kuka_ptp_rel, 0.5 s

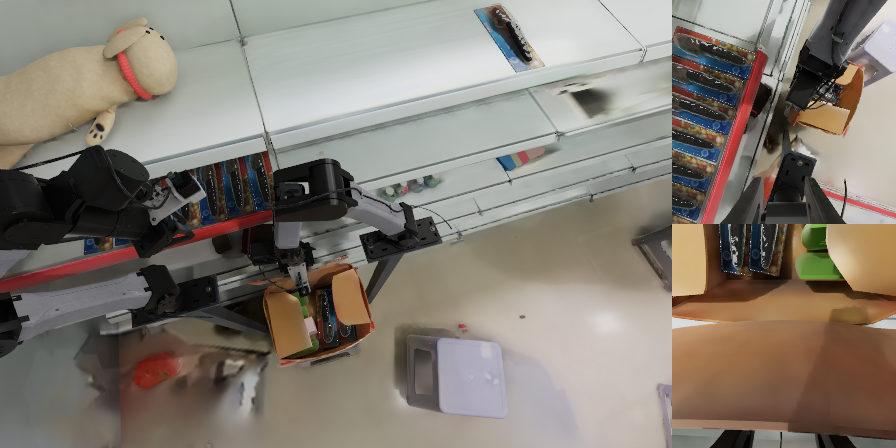R joints 81 131 52 -12 8 -100, 61 -12 -142, 12 -3 -99, -2 100 -4, 41. L joints -69 49 75 -90 1 1, 55 162 271, 15 -40 -90, -94 -34 0, 30. Camera -233 -52 816, 37 -10 -92, -27 -96 0

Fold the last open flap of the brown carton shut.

R: PTP_REL {A1 9.03, A2 7.11, A3 0.80, A4 6.16, A5 -5.25, A6 7.54}
R: GRIP(39.7)
L: GRIP(30.0)
